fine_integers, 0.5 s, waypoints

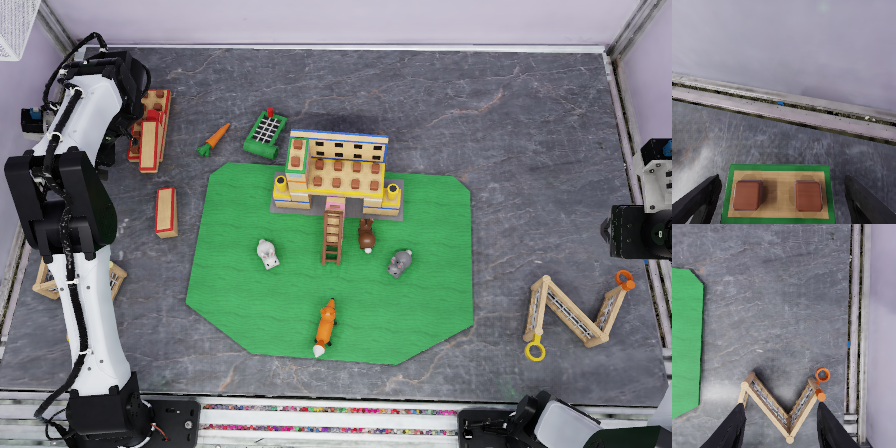R 269 -409 197, 41 1 -91, 1 -100 0, 50. L 450 480 54, -15 75 -64, 98 21 2, 89. Camera -1 -28 863, 38 3 -93, 3 -100 -2
26871,-40866,19741,-30677,-120,-6545,5024,44990,48047,5385,-14915,-18531,-7135,8945

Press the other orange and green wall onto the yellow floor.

26832,-40825,19709,-30757,-118,-6597,5130,44790,48041,4985,-14983,-18436,-6973,9044
